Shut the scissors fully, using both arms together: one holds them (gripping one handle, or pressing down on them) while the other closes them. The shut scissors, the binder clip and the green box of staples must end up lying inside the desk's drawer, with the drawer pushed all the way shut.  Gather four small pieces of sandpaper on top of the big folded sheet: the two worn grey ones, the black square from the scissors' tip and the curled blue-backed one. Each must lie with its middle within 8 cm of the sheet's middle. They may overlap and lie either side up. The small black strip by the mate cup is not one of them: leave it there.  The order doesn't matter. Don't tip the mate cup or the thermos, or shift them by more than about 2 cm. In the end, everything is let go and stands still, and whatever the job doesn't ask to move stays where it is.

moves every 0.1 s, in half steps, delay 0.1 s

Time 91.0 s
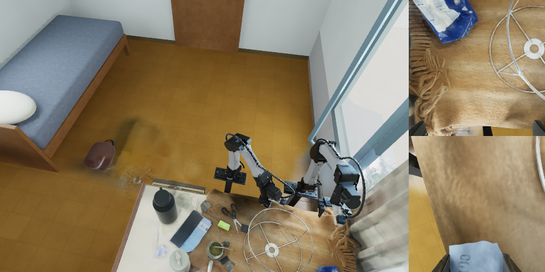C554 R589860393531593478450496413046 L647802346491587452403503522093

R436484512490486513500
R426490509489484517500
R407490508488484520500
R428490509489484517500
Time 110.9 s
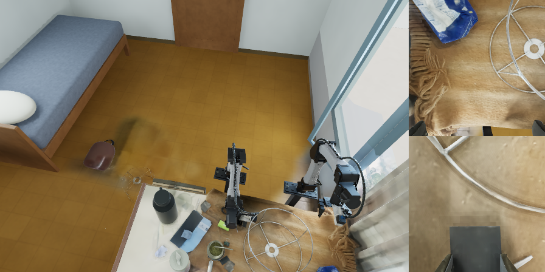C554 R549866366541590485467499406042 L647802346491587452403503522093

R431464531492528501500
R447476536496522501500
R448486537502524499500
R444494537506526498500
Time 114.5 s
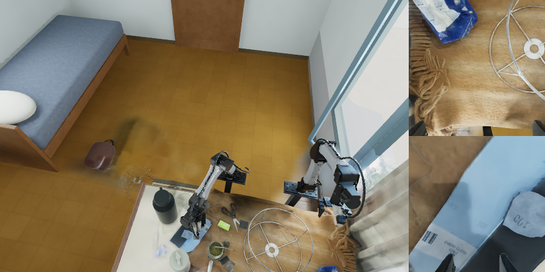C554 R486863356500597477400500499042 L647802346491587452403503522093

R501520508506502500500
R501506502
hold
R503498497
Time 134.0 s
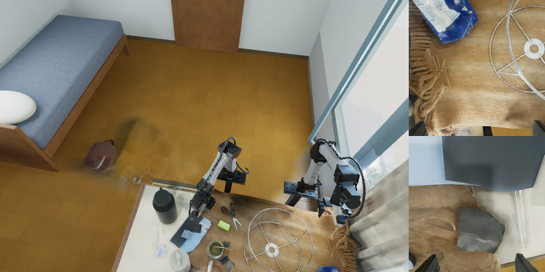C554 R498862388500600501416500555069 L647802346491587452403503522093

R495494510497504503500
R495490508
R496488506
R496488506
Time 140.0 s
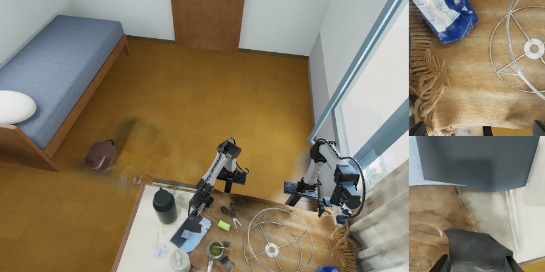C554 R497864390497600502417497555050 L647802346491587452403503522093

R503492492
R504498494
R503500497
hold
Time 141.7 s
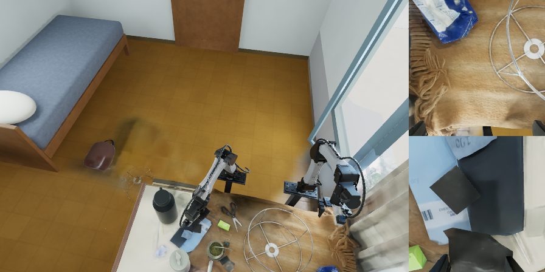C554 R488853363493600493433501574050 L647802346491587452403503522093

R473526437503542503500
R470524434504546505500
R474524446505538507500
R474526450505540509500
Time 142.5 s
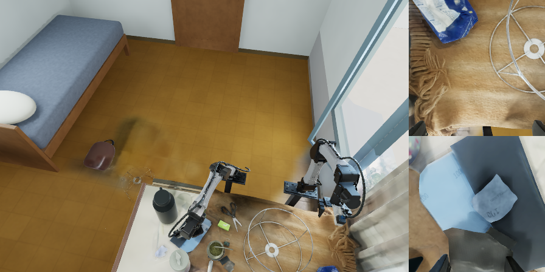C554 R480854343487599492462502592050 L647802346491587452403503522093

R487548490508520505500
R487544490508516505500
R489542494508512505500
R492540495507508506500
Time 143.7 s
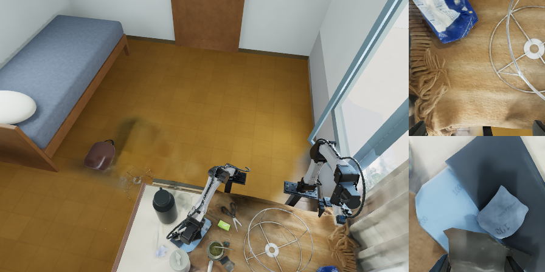C554 R478859341485599494471501596050 L647802346491587452403503522093

R498540507510502503500
R499534509510500503500
R500522506505500502500
R498504501
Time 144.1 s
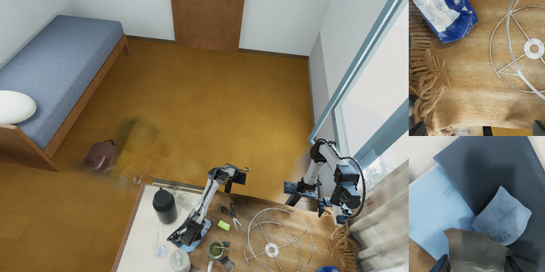C554 R478865342485599498471497596050 L647802346491587452403503522093

R497496499
R497494499
R500494500
R500494500
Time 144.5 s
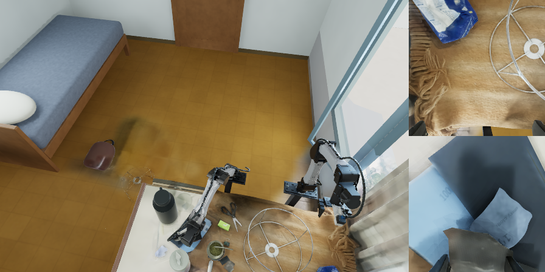C554 R478865342484599498471497596050 L647802346491587452403503522093

R500494500
R500494500
R500496500
R500494500
R500494500
R500496500500500500516
R500494500500500500516
R499494498500500500510
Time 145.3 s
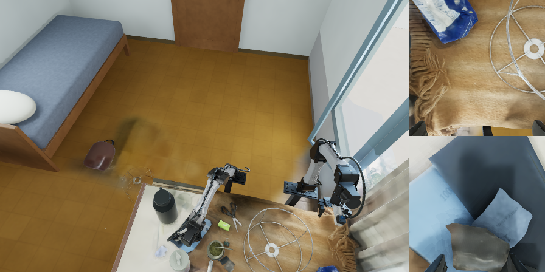C554 R478865342484599498471497596065 L647802346491587452403503522093

R499494498
R499494498
R499496496
R499462496
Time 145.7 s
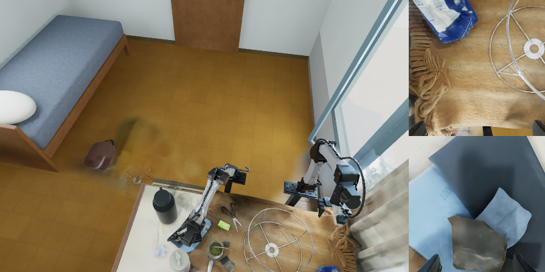C554 R478865342484599498471497596065 L647802346491587452403503522093

R499428498
R516434526503502503500
R536460559509504507500
R554486589516506509500
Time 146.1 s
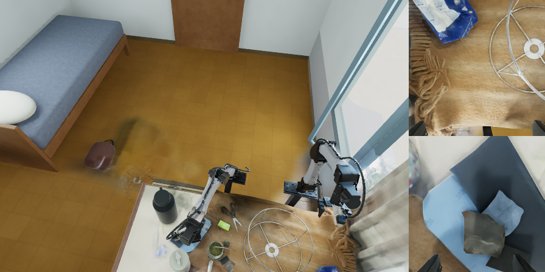C554 R479856343482598498472497596065 L647802346491587452403503522093

R541490566512506508500
R528486556503508514500
R522488562499510515500
R529490581502510516500
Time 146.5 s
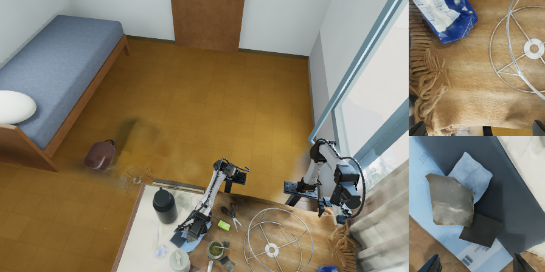C554 R486856355479598505474490596065 L647802346491587452403503522093

R519486555499508515500
R511484551494508517500
R510490558492510518500
R517494581493510520500
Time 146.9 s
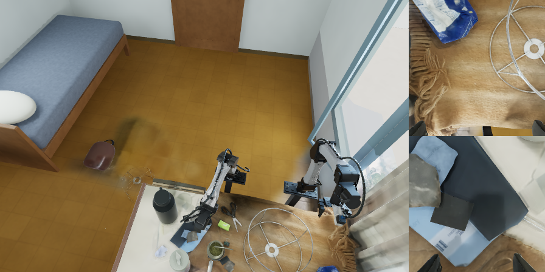C554 R490854365473596506478488597065 L647802346491587452403503522093

R509490557494508517500
R504490554488508520500
R501494558486508520500
R506498581485510521500
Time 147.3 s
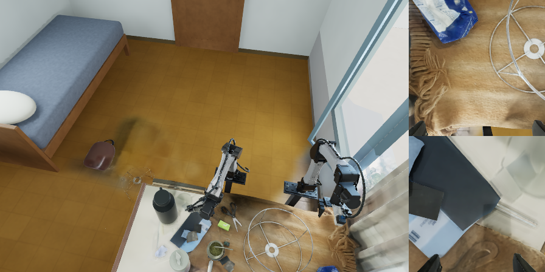C554 R494852376466594503481490598065 L647802346491587452403503522093

R499492558487510516500
R491494555485510517500
R488502563484512515500
R493510586484514515500
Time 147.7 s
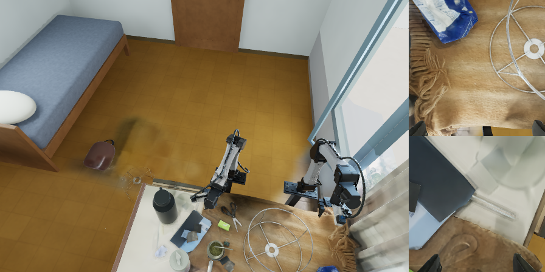C554 R495851387461592498486496599065 L647802346491587452403503522093

R492502563487510511500
R488506556485508506500
R483518560485508499500
R488530580484510493500
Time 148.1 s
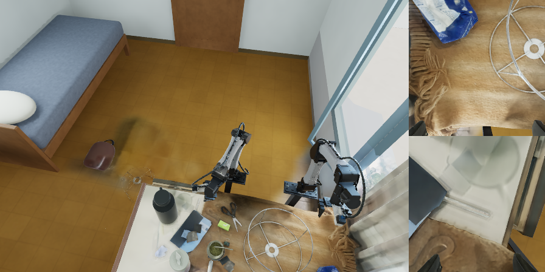C554 R494851400457590494494503600065 L647802346491587452403503522093

R497522553487504494500
R496528540486500486500
R493540542482500477500
R491544549484502474500
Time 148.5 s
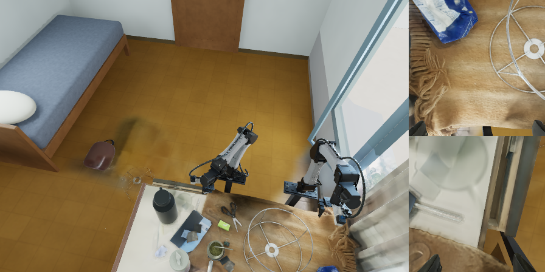C554 R491854411461592493504510599065 L647802346491587452403503522093

R493548542481498469500
R493544526479494469500
R494542517482494470500
R495536508482492475500
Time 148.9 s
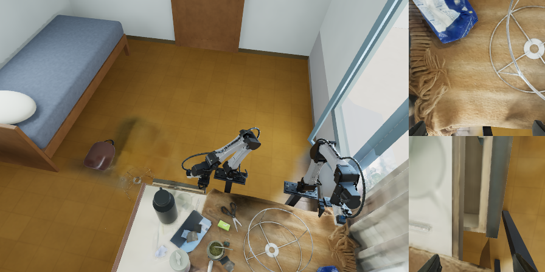C554 R489861421477597490515514598065 L647802346491587452403503522093

R492526501482492481500
R486522501483494483500
R483514500485494489500
R484512498486494491500
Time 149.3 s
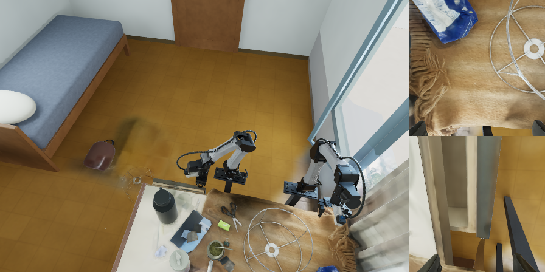C554 R488865424489598485517517597065 L647802346491587452403503522093

R488510496488496492500
R489512498490498491500
R489512500490498491500
R490514502489500489500
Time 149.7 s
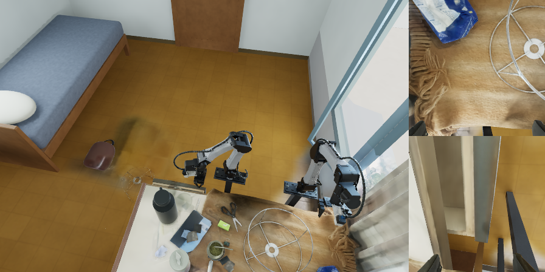C554 R487866425493598483518518597065 L647802346491587452403503522093

R494512500490498491500
R498508494492498495500
R499502492493496498500
R499502492493498498500
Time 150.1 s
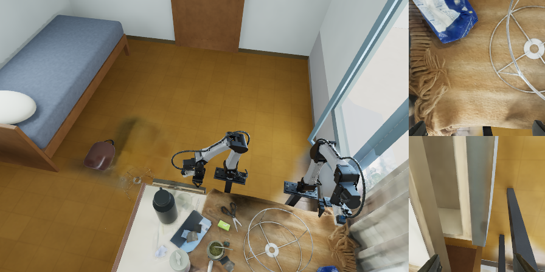C554 R486867426496598481519519596065 L647802346491587452403503522093

R499502492493498498500
R499502492493498498500
R500502494494498500500
R499500496
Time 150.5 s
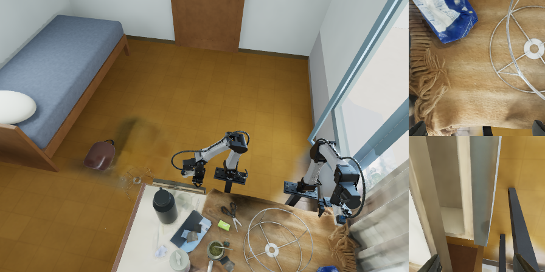C554 R486867425497598479518521596065 L647802346491587452403503522093

hold
hold
hold
hold
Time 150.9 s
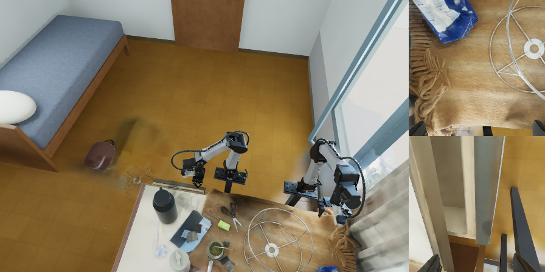C554 R486867425497597478518522596065 L647802346491587452403503522093

hold
R491522499501500504500
R481540496500498506500
R485556495
R493562494
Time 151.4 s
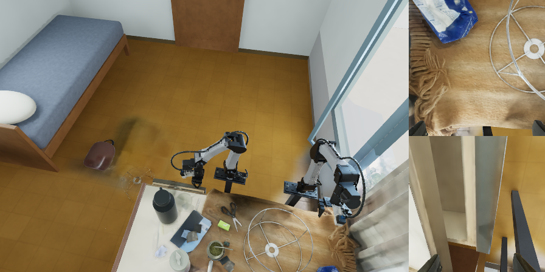C554 R484872424496597478517523596065 L647802346491587452403503522093

R495558493
R495554491
R496550491
R498546490
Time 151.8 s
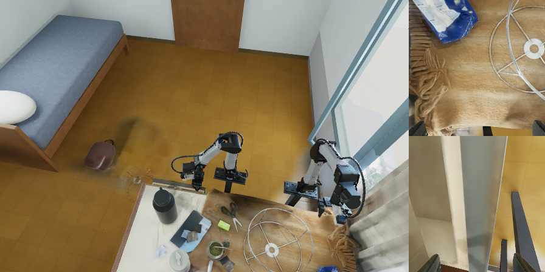C554 R484880424496597478517523596065 L647802346491587452403503522093

R502542493500500500500
R504540494
R510536505501500497500
R518530514502500495500
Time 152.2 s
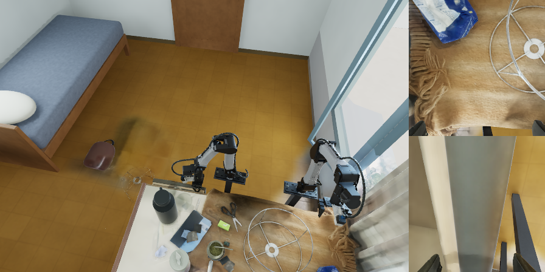C554 R484886424496597478516523596065 L647802346491587452403503522093

R520520535
R518514553
R522510573
R524510594507498497500
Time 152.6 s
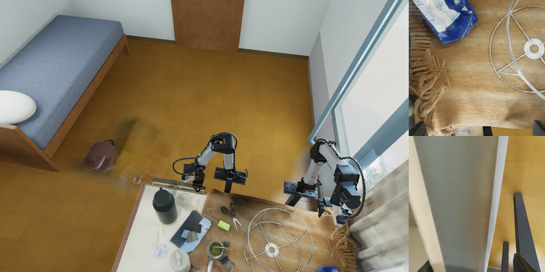C554 R485887428496596473518527595066 L647802346491587452403503522093

R527508597509496496500
R526508599510494498500
R525508598510492498500
R522508595510490498500
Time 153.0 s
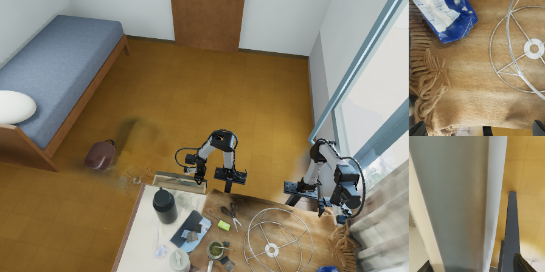C554 R488887442494596472520528594066 L647802346491587452403503522093

R521506597512490498500
R522506601511490496500
R522506601513490495500
R519506604513490495500
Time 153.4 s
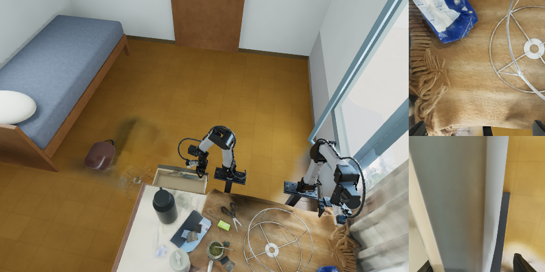C554 R490887455494595471521530593066 L647802346491587452403503522093

R521504603513488495500
R518498592514490497500
R514490580514490497500
R508460548514490497500
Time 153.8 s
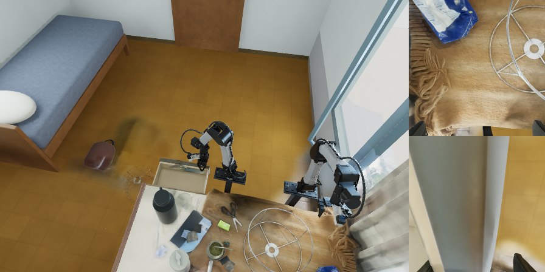C554 R492887468493596472519528594066 L647802346491587452403503522093

R504434520511492496500
R506398504507494495500
R508368499505496496500
R515402490499498492500
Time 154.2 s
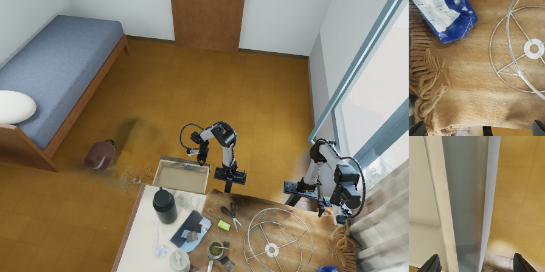C554 R489874473491597479517522596066 L647802346491587452403503522093

R526448479495498487500
R534488472491498482500
R529498476492498484500
R521498483496498489500
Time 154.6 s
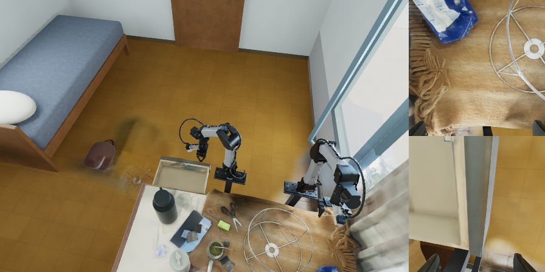C554 R490868472492597478517523596066 L647802346491587452403503522093

R516500487496498491500
R513500489497498493500
R508500493
R505500496
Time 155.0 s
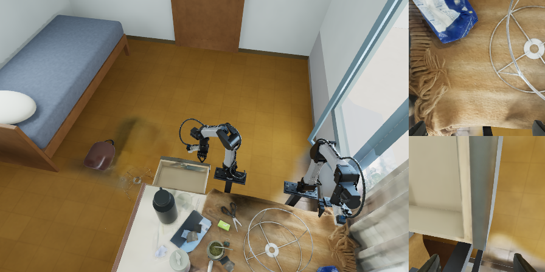C554 R492868471496597477517524596066 L647802346491587452403503522093

hold
hold
hold
hold
R498466501501500502487
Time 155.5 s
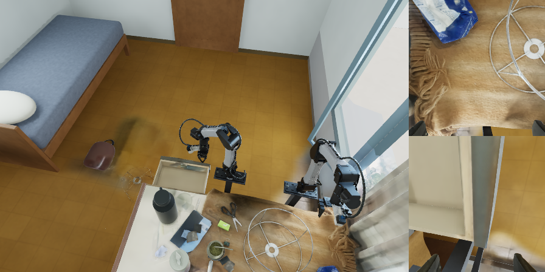C554 R493867471497597476517524596066 L647802346491587452403503522093

R498430501501500502487
R502430473505500496493
R508444443510498492500
R524470413511500483500
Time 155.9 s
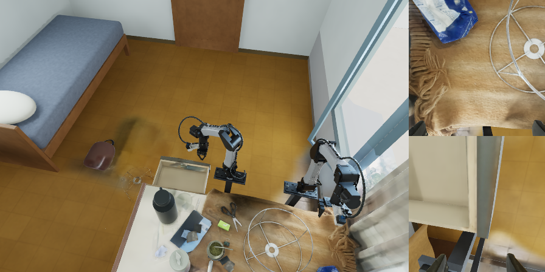C554 R491859468497598480514521597054 L647802346491587452403503522093

R529488431506504483500
R531492436506510483500
R527492436509512484500
R529492420511510485500
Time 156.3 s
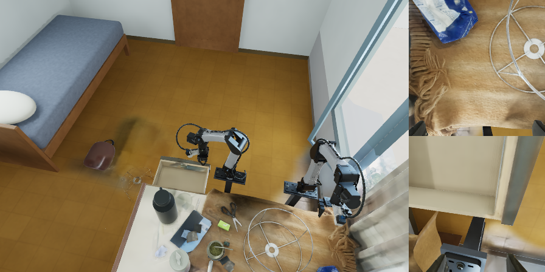C554 R494857455506598483513516598054 L647802346491587452403503522093

R524492441508510488500
R525494443508516488500
R525494439506516489500
R529494420508514488500
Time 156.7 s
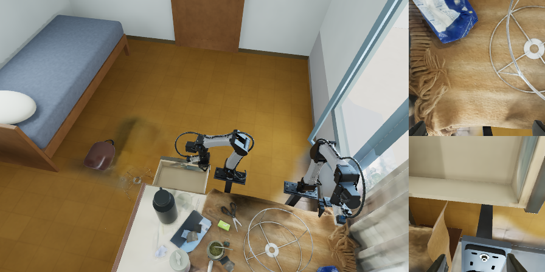C554 R497856444512598487513511599054 L647802346491587452403503522093

R524494441505516492500
R525496443505520492500
R527498436503522492500
R530496417503518492500
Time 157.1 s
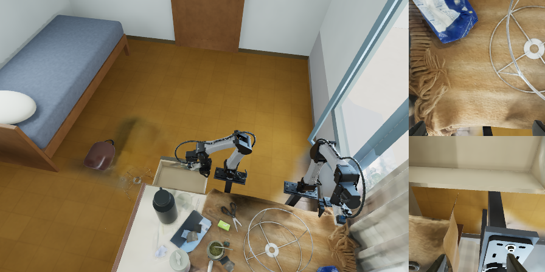C554 R501855433516598491515506599054 L647802346491587452403503522093

R523496437500518494500
R523496437498524494500
R523496433499526496500
R527496416499522496500
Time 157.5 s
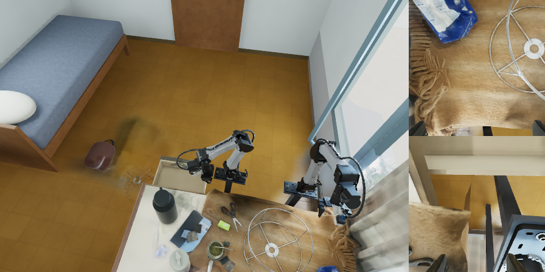C554 R505855422519598493518504598054 L647802346491587452403503522093

R518496435497520497500
R512496433496524500500
R511496425494524500500
R515496406494522500500
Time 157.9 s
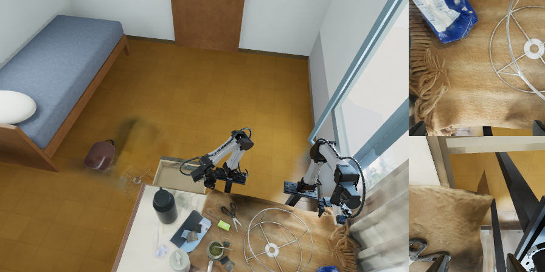C554 R510855412521597493522502598054 L647802346491587452403503522093

R505494425494522500500
R502494422494524500500
R503492415494524500500
R511494401494520500500
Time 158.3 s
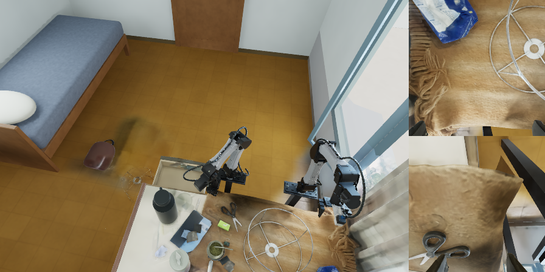C554 R513855402522597493527501596054 L647802346491587452403503522093

R503494419492520501500
R503492419493520503500
R506492416495520504500
R513490401496516506500
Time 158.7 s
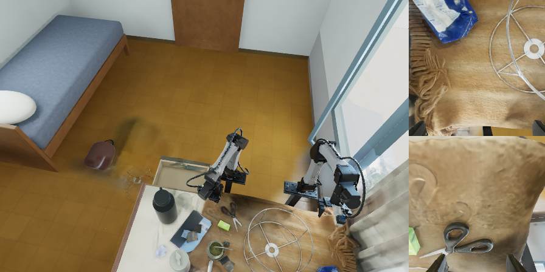C554 R516855391522597492531501595054 L647802346491587452403503522093

R506494421496516506500
R502492422499516515500
R500492418505512524500
R501490414508508527500
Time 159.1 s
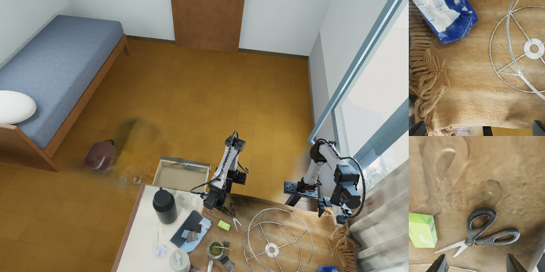C554 R521854379519598493533500594054 L647802346491587452403503522093

R494492414511508534500
R488492430515510537500
R488494447514508535500
R487494460515508533500
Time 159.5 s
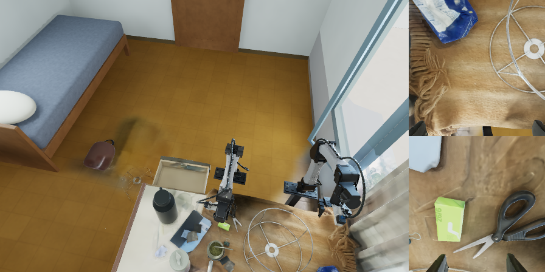C554 R523853365505600499531500595054 L647802346491587452403503522093

R485494472514508531500
R485496473513506527500
R485496478511504524500
R485498489509504518500
